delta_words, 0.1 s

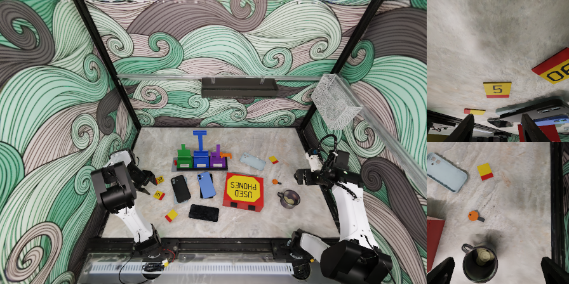R 428 704 384, -2 85 53, 100 -1 6, 93. L -308 836 379, 38 91 -15, 40 -1 92, 54. Camera 894, 1 77 64, 100 -1 0

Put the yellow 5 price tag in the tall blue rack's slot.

R right 0 L right 1 down 2 tipaway 0 open 1
